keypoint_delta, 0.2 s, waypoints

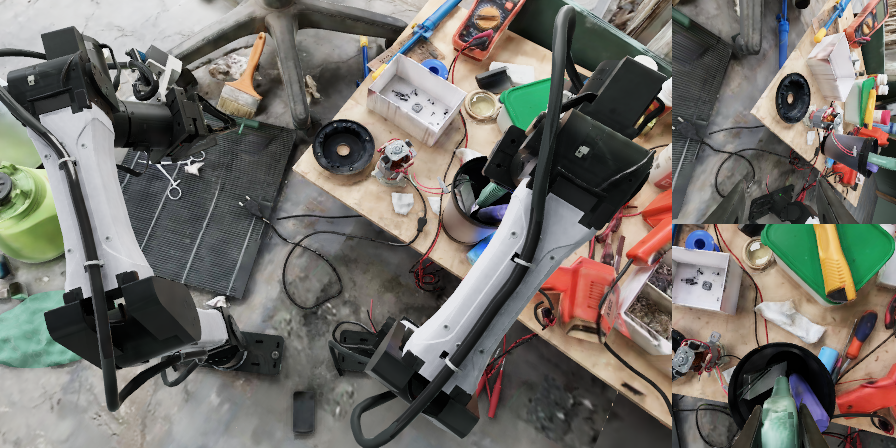R 243 524 263, 15 88 44, 88 8 -46, 23. L -167 556 338, 65 68 35, 70 -71 9, 45. Camera 842, 1 94 33, 100 -1 0

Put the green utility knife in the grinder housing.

R503504501507503494490501503 L498503494500500504491505504
